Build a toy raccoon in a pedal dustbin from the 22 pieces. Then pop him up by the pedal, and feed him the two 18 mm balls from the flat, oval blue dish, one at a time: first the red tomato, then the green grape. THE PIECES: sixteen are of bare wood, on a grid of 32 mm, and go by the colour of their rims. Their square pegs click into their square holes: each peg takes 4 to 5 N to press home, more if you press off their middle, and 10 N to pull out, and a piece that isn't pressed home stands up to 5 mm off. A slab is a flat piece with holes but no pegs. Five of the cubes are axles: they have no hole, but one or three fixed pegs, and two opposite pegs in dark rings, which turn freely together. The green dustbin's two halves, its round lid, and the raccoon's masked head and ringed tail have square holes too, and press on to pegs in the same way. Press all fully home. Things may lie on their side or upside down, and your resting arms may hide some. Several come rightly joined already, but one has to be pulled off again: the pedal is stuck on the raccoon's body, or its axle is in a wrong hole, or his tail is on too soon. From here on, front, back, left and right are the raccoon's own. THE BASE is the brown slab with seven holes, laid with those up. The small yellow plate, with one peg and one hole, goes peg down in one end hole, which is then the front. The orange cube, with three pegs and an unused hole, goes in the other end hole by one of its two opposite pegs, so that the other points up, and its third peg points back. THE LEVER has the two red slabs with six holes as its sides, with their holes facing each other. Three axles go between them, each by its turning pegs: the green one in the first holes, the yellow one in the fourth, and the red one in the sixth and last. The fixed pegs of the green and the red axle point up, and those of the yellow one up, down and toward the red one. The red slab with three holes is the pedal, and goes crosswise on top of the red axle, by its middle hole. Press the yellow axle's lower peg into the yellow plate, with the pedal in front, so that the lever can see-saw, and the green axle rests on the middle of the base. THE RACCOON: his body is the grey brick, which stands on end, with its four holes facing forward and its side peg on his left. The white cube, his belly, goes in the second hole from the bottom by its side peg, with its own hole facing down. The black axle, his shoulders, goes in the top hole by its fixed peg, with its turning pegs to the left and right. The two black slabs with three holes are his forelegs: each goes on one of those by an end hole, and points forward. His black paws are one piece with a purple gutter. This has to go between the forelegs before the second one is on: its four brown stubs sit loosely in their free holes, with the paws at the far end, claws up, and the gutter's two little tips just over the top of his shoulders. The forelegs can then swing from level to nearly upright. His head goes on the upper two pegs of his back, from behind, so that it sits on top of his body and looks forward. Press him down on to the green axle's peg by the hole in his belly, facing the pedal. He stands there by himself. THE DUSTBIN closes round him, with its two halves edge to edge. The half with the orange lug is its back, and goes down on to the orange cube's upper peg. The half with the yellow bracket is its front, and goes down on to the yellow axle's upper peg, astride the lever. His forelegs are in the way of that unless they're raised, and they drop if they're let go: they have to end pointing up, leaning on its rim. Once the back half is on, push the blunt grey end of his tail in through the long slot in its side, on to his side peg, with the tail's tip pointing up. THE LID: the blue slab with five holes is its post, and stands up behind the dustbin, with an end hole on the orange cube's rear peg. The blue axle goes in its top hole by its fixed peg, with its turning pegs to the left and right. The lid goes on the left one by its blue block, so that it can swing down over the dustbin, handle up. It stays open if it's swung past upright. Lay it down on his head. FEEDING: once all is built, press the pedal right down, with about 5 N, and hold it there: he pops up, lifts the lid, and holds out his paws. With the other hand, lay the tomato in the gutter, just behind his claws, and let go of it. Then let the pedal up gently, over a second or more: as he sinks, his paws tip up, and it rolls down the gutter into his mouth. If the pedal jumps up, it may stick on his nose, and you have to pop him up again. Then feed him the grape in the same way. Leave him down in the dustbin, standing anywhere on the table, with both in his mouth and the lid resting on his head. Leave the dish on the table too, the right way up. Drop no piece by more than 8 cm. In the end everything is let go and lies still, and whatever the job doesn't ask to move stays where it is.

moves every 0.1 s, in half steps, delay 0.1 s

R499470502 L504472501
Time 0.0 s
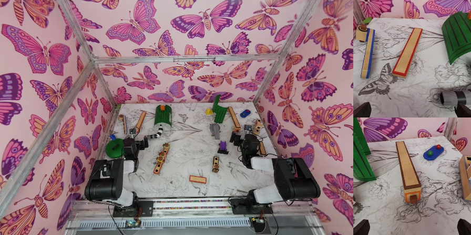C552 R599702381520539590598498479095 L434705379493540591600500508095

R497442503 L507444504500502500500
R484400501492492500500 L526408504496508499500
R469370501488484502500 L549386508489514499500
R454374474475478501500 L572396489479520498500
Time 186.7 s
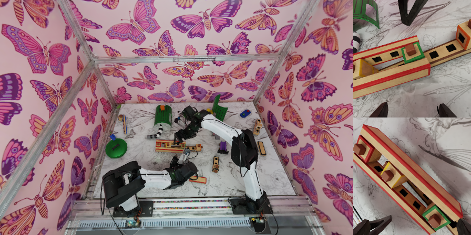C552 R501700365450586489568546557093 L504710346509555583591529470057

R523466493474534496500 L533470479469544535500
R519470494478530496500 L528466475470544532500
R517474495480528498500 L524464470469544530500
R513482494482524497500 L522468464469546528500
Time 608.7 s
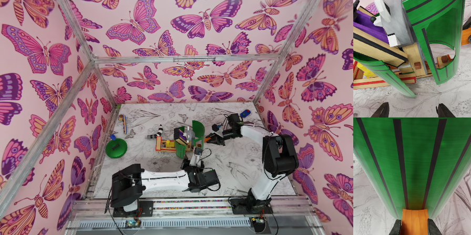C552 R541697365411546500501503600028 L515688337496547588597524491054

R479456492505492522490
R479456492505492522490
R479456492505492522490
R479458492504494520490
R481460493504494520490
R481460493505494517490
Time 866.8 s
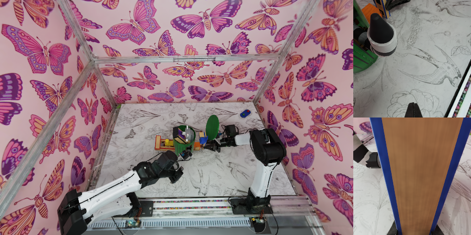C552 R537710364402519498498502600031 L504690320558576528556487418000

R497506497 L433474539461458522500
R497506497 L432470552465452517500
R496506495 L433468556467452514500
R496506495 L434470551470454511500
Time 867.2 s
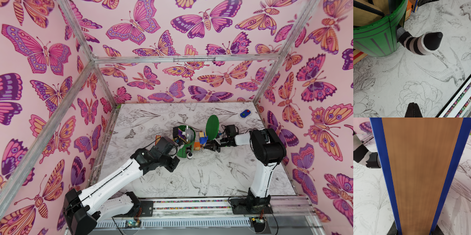C552 R537710364402519498498502600031 L496683330547584528574481435000

R497504497 L434472545471456509500
R497506497 L445484525475466508500
R497506497 L444482523475466506500
R496506495 L441480526475464506500
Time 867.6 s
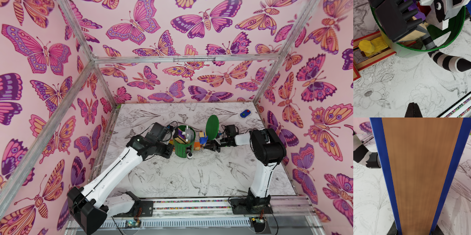C552 R537710364402519498498502600031 L488676341539587531586478455000

R496506495 L447482525478468505500
R497506497 L442482524478466503500
R497506497 L437484521476464503500
R497506497 L443488519476468503500
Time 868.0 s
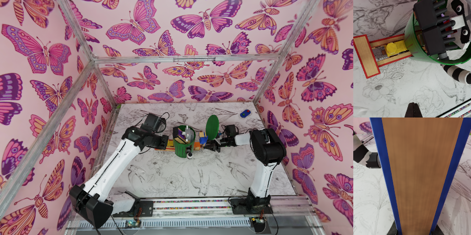C552 R537710364402519498498502600031 L481670348533588533593476472000

R496506495 L454498527471468501500
R496506495 L460510533462470499500
R497506497 L484534543455476495500
R497506497 L506554540452486494500
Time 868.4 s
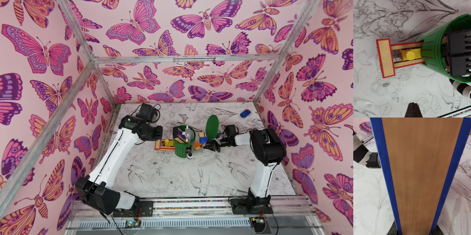C552 R537710364402519498498502600031 L474668357529591530596473490000

R499506496 L515554514460494493500
R499506496 L521556506462498493500
R497506497 L521550506468498491500
R496506495 L516538505473498494500
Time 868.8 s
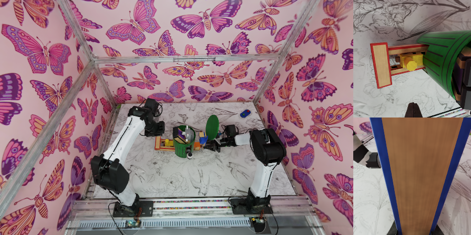C552 R537710364402519498498502600031 L477676364530594516595470497000

R496506495 L517544501475498495500
R499506496 L516540497478498496500
R499506496 L516538497482498495500
R498506494 L516538497482498497500
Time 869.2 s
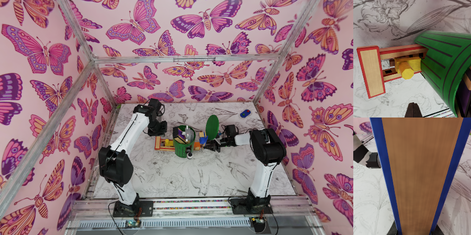C552 R537710364402519498498502600031 L480682366532594508595468500000

R498506494 L513534496484498496500
R497506497 L510534493485498498500
R497506497 L509532489485498498500
R499506496 L506530486485498500500
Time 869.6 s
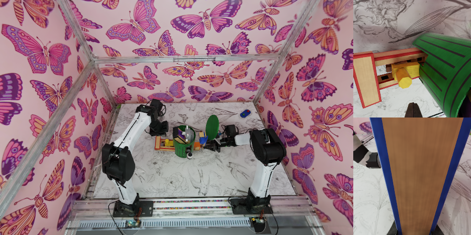C552 R537710364402519498498502600031 L481685368534594507594466501000

R499506496 L505532484485500500500
R499506496 L507538481484500501500
R499506496 L507540481484500501500
R498506494 L504536480484498501500
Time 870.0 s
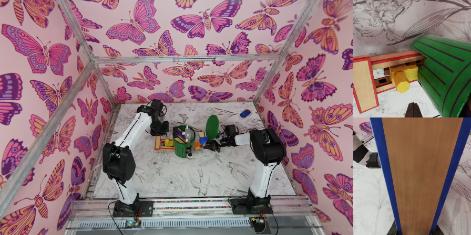C552 R537710364402519498498502600031 L482686369534594507594465500000

R499506496 L502530480484498501500
R499504496 L500524481484498501500
R497504497 L500524479484500501500
R499504496 L500524479486500502500
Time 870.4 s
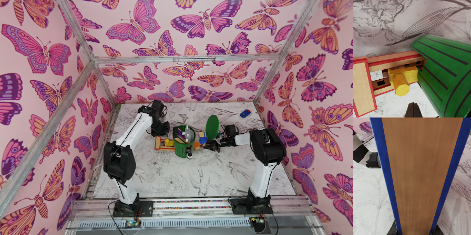C552 R537710364402519498498502600031 L483687369535594506594465501000

R499504496 L498522480486500502500
R499504496 L498522480486500502500
R499506496 L497522478484500503500
R497506497 L497522478484500503500
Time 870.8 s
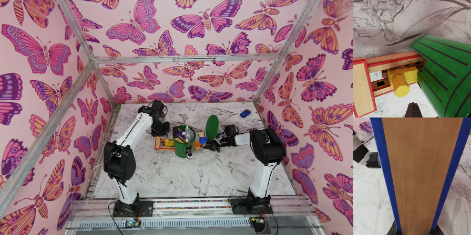C552 R537710364402519498498502600031 L483688369535594506594465501000

R499506496 L497522478486500502500
R499504496 L497522478484500503500
R499506496 L497522478484500503500
R499504496 L497520478486500502500
R497504497 L497522478484500503500
R499506496 L497522478484498503500
R497504497 L497522478484500503500
R499504496 L497522478484500503500
R499504496 L497522478484500503500
R499506496 L497522478484500503500
R497506497 L497522478484500503500
R497504497 L498518480486500502500
R499504496 L499512482490500501500
R499506496 L498506486494500500500
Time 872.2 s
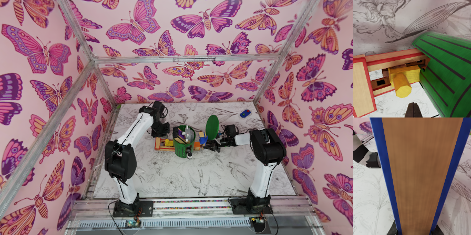C552 R537710364402519498498502600031 L483689368534594503594466502000

R499506496 L499504490
R499504496 L500502492
R499506496 L498502492
R499504496 L498502492
R499504496 L498502492
R499504496 L498502492
R499506496 L498500494
R499504496 L498500494
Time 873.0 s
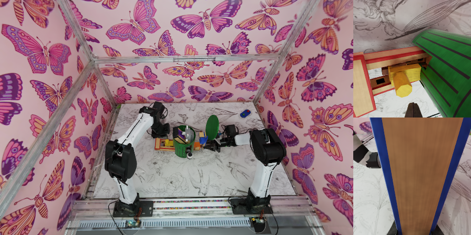C552 R537710364402519498498502600031 L483690367534594501594466503000

R499504496 L499498496
R499506496 L499498496
R499504496 L498506499500496500500
R497504497 L494512502
R497504497 L495516504499494498500
R499504496 L497514509503494497500
R499504496 L499514511505494496500
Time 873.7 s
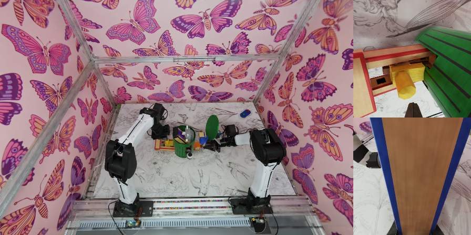C552 R537710364402519498498502600031 L483693365534594499594466504000

R499504496 L499514511505494496500
R499506496 L497510511505496496500
R499506496 L498506513507496496500
R499504496 L488526502499496504500
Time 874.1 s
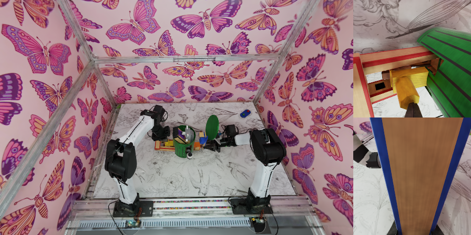C552 R537710364402519498498502600031 L483696365535594499594465505000

R499506496 L479542492491496511500
R497504497 L476546491490496514500
R499504496 L472556483484496515500
R499504496 L468566476481498518500
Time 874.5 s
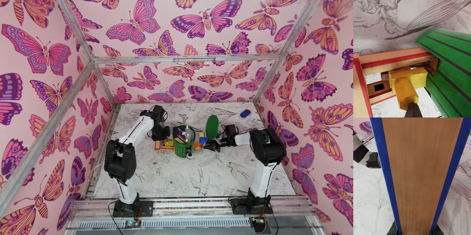C552 R537710364402519498498502600031 L483696366535594500593465505000

R499504496 L463574474477498522500
R499504496 L460580470476498524500
R499504496 L459582469474498525500
R499504496 L459582469474496525500
R497504497 L459580469474498525500
R497504497 L471572473479498521500
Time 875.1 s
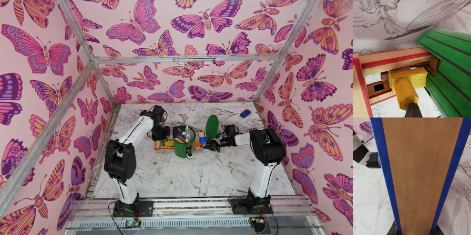C552 R537710364402519498498502600031 L483696366536593500593464505000

R499504496 L481562479482500516500
R499504496 L478564477482500516500
R499504496 L477566478481498518500
R499504496 L477566478481498518500
R499504496 L477564478481498518500
R497504497 L477566478481498518500
R497504497 L477564478481498518500
R499504496 L477564478481498518500
R499504496 L477566478481498518500
R497504497 L477566478481498518500
R498504499 L477564478481498518500
R496506501 L477564478481498518500
R496506501 L477566478481498518500
R495506504 L477566478481498518500
R495506504 L477566478481498518500
R493506504 L477564478481498518500
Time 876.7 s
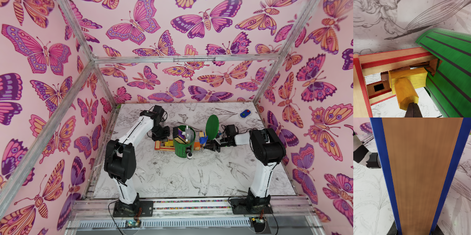C552 R537710364402519497498503600031 L483696366536593500593464505000

R491506505 L477566478481498518500
R491506505 L477564478481498518500
R491506505 L477566478481498518500
R491506505 L477566478481498518500
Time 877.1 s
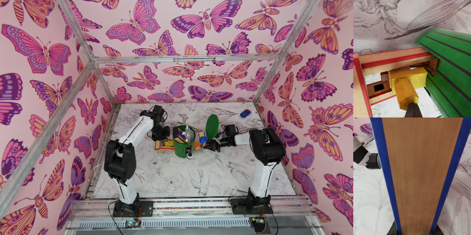C552 R537710364402518497498504600031 L483696366536593500593464505000

R491506505 L477566478481498518500
R491506505 L477564478481498518500
R491506505 L477566478481498518500
R491506505 L477566478481498518500
R491506505 L477564478481498518500
R491506505 L477566478481498518500
R490506503 L477566478481500518500
R495506506 L477564478481498518500
R500506506 L477566478481498518500
R500504508 L477566478481498518500
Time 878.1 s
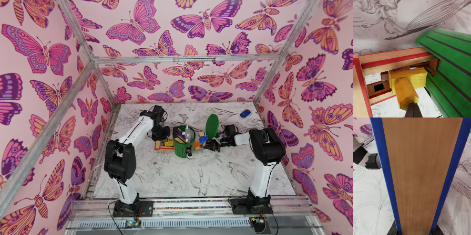C552 R537711364402518497498506600031 L483696366536593500593464505000

R502504508506500498490 L477564478481498518500
R502504508506500498490 L477564478481500518500
R502504508506502498490 L477564478481498518500
R502504508506502498490 L477566478481498518500
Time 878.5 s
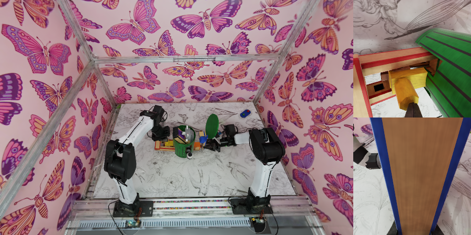C552 R537711364402518496497506600031 L483696366536593500593464505000

R502504508506502498490 L477566478481498518500
R500504506506500498490 L477564478481500518500
R495504506506500498490 L476566476481498518500
R495504506 L477564478481498518500
R495504506 L477566478481498518500
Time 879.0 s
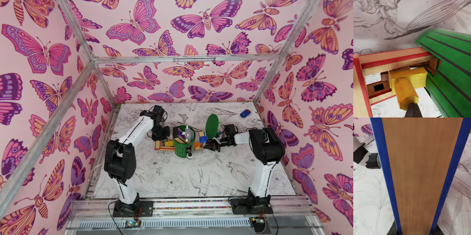C552 R537711364402518496497506600031 L483696366536593500593464505000

R495504506 L477566478481498518500
R495504506 L477564478481498518500
R495504506506500498490 L477566478481498518500
R495504506506500498490 L477566478481498518500
R495504506506500498490 L477564478481498518500
R495504506506500498490 L477566478481498518500
R495504506506500498490 L477566478481498518500
R495504506506500498490 L477564478481498518500
R499502509510502499490 L477564478481500518500
R501502510515504500490 L477566478481498518500
R502502514516504499490 L477566478481498518500
R503500518518504497490 L477566478481498518500
R503500522516504497490 L477566478481500518500
R507498523513506496490 L477566478481500518500
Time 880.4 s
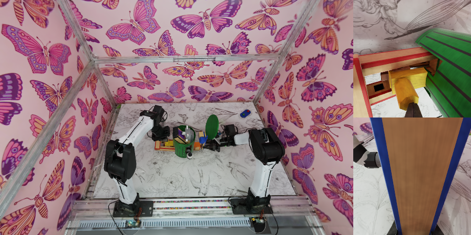C552 R536711365402518497497502600031 L483696366536593500593464505000

R511500524511506496490 L477564478481498518500
R513500523510508497490 L477564478481498518500
R510500518508506498490 L477566478481498518500
R508500512506504498490 L477566478481500518500
R507502510 L477566478481500518500
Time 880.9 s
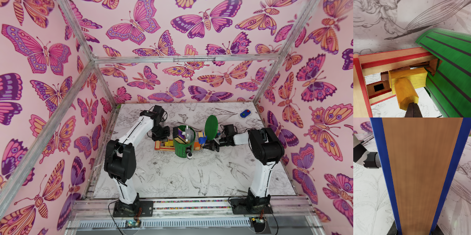C552 R535711365402518496496501600031 L483696366536593500593464505000

R508502506502504499490 L477564478481498518500
R507502504500502500490 L477566478481498518500
R507502504 L477564478481498518500
R507502504 L477564478481500518500
R507502504 L477566478481498518500
R507502504 L477564478481498518500
R507502504 L477566478481500518500
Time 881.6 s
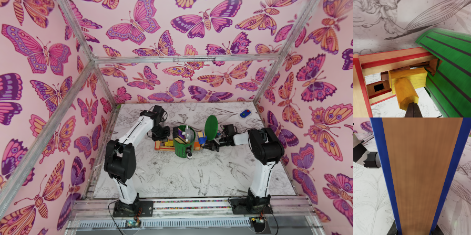C552 R535711365402518496496500600031 L483696366536593500593464505000

R506502505 L477566478481500518500
R506502505 L477566478481498518500
R506502505 L477566478481498518500
R505502503 L477566478481498518500
R506502505 L477564478481500518500
R506502505 L477566478481500518500
R506502505 L477564478481500518500
R505502503 L477566478481498518500
R505502503 L477566478481498518500
R506502505 L477564478481498518500
R506502505 L477566478481500518500
R506502505 L477564478481500518500
R505502503 L477564478481498518500
R506502505 L477566478481498518500
R505502503 L477564478481498518500
R506502505 L477564478481500518500
R505502503 L477566478481500518500
R505502503 L477566478481498518500
R505502503 L477564478481498518500
R505502503 L477566478481500518500
R500500500 L478564477482500516500
R493498498501500502490 L480564477482500516500
R490498495 L485562477481500514500
R486496496 L487562477481500514500
R484494495505498503490 L489562478483502512500
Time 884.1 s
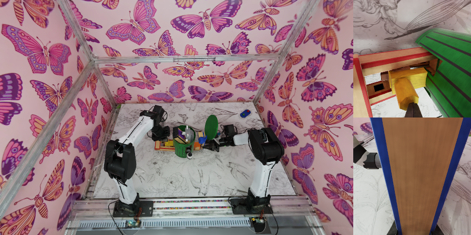C552 R535711365402518497497502600031 L483696366536593500593464505000

R479492494506498505490 L491560478483502512500
R479490492506496505490 L493560477482502510500
R478488490507494504490 L497558478482502510500
R479488492507494502490 L495558478482502510500
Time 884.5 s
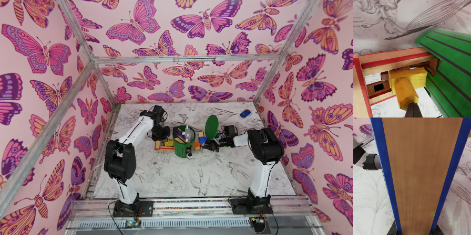C552 R535711365401516498498502600031 L483696366536593500593464505000

R479488492507494502490 L495560478482502510500
R478488490507494502490 L495560478482502510500
R478488490507494502490 L495560478482502510500
R484492495506496500490 L489560478483502512500
R489494497506498500490 L483562480481500514500
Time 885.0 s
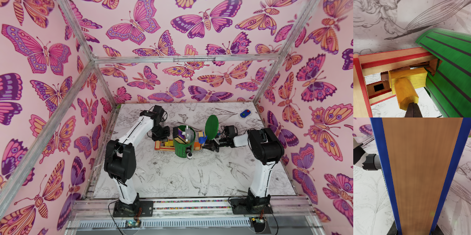C552 R535711365401516498498502600031 L483696366536593500593464505000

R489496499506500498490 L482562481481498514500
R491498499 L477564480482498516500
R494500502503502497490 L473564479480498517500
R494502502 L473564479480498517500
R494502502503502497490 L473566479481498518500
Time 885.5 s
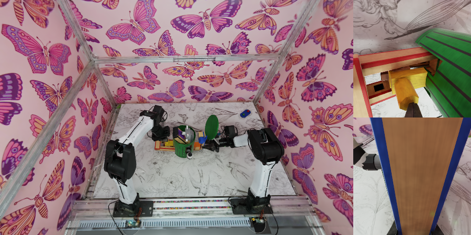C552 R535711365401516498498502600031 L483696366536593500593464505000

R494502502503502497490 L475564478481498518500
R494502502503502497490 L473564479481498518500
R494502502503502497490 L473564479481498518500
R494502502503502497490 L473566479481498518500
R494502502503502497490 L473564479481498518500
R494502502503502497490 L473564479481498518500
R494502502503502497490 L473564479481498518500
R494502502503502497490 L473566479481498518500
R489500497503500497490 L477564478482500516500
R483498493502496499490 L483562478481500514500
R478496490504494499490 L485562477481500514500
R474494489504492499490 L487562477481500514500
R471492488504492499490 L491560478483502512500
R468492485504490499490 L493560477483502512500
R466490483504490501490 L495560478482502510500
R463488482504488501490 L497558478482502510500
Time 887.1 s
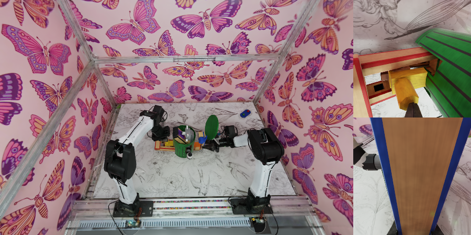C552 R535711365401516498498502600031 L483696366536593500593464505000

R465488481504488501490 L495558478482502510500
R465488481504488501490 L495560478482502510500
R465488481504488501490 L495560478482502510500
R466488483504490501490 L495560478482502510500
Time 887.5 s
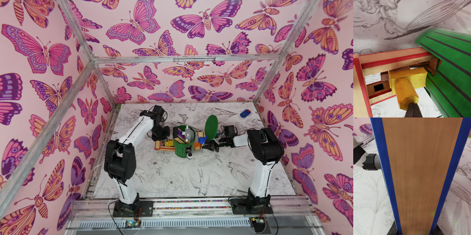C552 R535711365401517497498501600031 L483696366536593500593464505000

R473492487502492501490 L489560478483502512500
R478492490502494499490 L485562479483500513500
R483494493502496499490 L482562481481500514500
R484496495 L482562481481500514500
R489498497501498498490 L479562479481498514500
R492500500499502496490 L475564478480498517500
R494500500 L475564478480498517500
R494500500 L473564479481498518500
R494502502 L473564479481498518500
R494502502 L473564479481498518500
R494502502 L473564479481498518500
R494502502 L473564479481498518500
R494502502 L473564479481498518500
R494500502 L473564479481498518500
R496502501 L473564479481498518500
R496502501 L473564479481498518500
R496502501 L473564479481498518500
R496502501 L473564479481498518500
R496502501499502498520 L473564479481498518500
R498502501499502498520 L473564479481498518500
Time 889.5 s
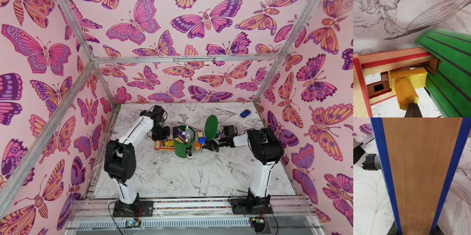C552 R535711365401517497498502600032 L483696366536593500593464505000

R500502500500500500518 L473564479481498518500
R505502503 L473564479481498518500
R516502504 L473564479481498518500
R524502503 L473564479481498518500
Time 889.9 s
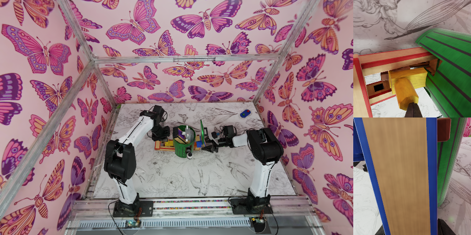C552 R534711364401517496497503600050 L483696366536593500593464505000

R531502505 L473564479481498518500
R531500507 L473564479481498518500
R533498505 L473564479481498518500
R526498503 L473564479481498518500
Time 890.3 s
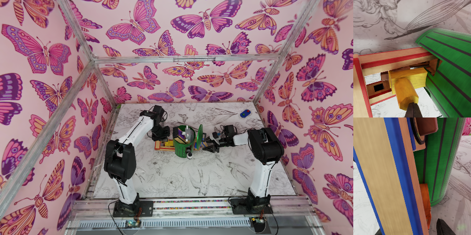C552 R536711364402518496496503600050 L483696366536593500593464505000

R525498501 L473564479481498518500
R528496502 L473564479481498518500
R528496504 L473564479481498518500
R524494503 L473564479481498518500
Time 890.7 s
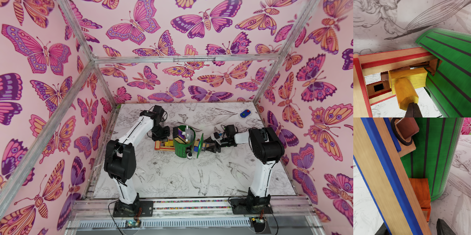C552 R538712364402518496496502600050 L483696366536593500593464505000

R517494501 L473564479481498518500
R513494500 L473564479481498518500
R511494501 L473564479481498518500
R511494503 L473564479481498518500
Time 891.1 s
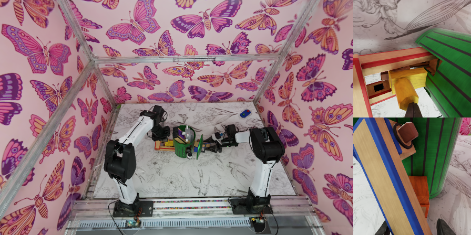C552 R539712364402519496496501600050 L483696366536593500593464505000

R511494503 L473564479481498518500
R511494503 L473564479481498518500
R511494503 L473564479481498518500
R511494503 L473564479481498518500
R511494503 L473564479481498518500
R507494502 L473564479481498518500
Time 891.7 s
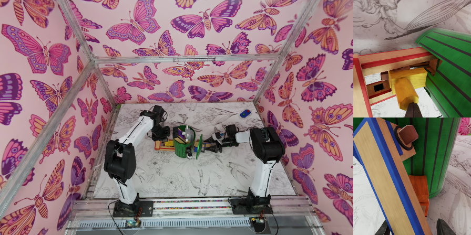C552 R540712364402518496497501600050 L483696366536593500593464505000

R502496501 L473564479481498518500
L473564479481498518500
L473564479481498518500
L473564479481498518500
L473564479481498518500
L473564479481498518500
L473564479481498518500
L473564479481498518500
L473564479481498518500
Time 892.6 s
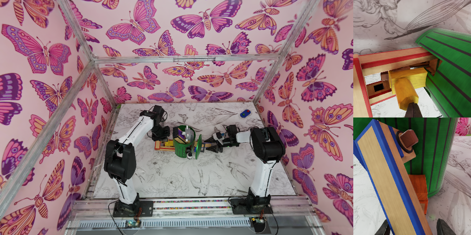C552 R541711364402517497497501600050 L483696366536593500593464505000

L473564479481498518500
L473564479481498518500
L478548482483500513500
L485532486488502510500
L491514492493502504500
L501494502500502500500
L496480501
L494466502
L490446503
L487432504
L491442490505500511500
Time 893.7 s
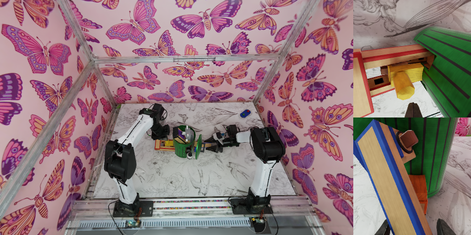C552 R541711364402517497497501600050 L483693365536593500593464506000

L492456475506498521500
L487462464514492533500
L486448460522488539500
L476432463533480540500
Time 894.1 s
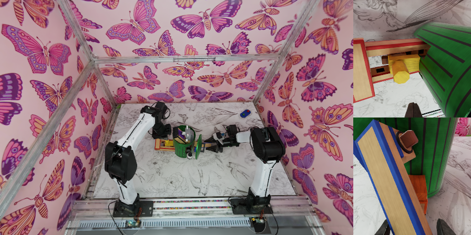C552 R541711364402517497497501600050 L484686362528596501596472504000

L465432467538474541500
L458436471541470540500
L454438474543468539500
L454432479548466533500
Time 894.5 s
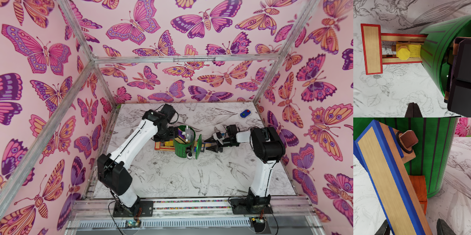C552 R541711364401517497497501600050 L484677355511598519599488506000

L451426484552466528500
L459420483557470522500
L468416485560474517500
L499426484555486510500
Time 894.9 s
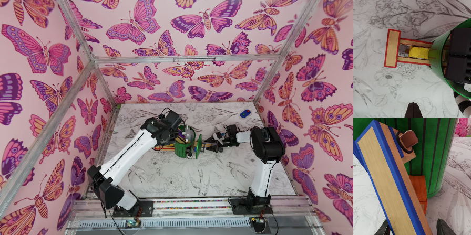C552 R541711364401517497497501600050 L482668350497591541599497513000

L523438487550498506500
L529452493540502502500
L542460493535508500500
L551462491532512496500
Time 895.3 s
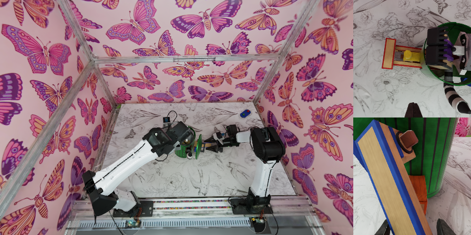C552 R541711364401517497497501600050 L488661345497582557600498508000

L559464488530516495500
L562466483527520492500
L563468481525520492500
L554472484523516493500
